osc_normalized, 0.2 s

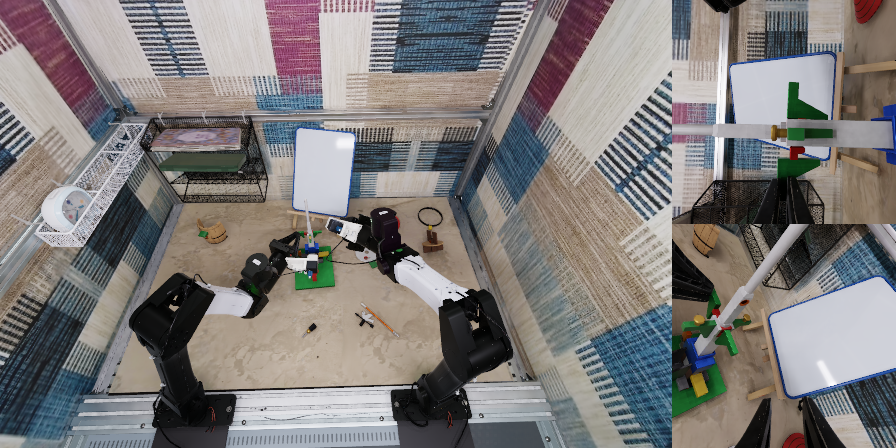R 440 -90 217, 72 61 -34, 63 -38 67, 20. L 433 53 171, 89 -46 0, 0 0 -100, 7. Camera -107 -65 902, 62 -1 -78, -2 -100 -1

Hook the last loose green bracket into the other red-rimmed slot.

[0.000, 0.000, 0.000, 0.000, 0.000, 0.000, 0.58, 0.009, -0.017, 0.001, 0.000, 0.000, 0.000, 1.00]
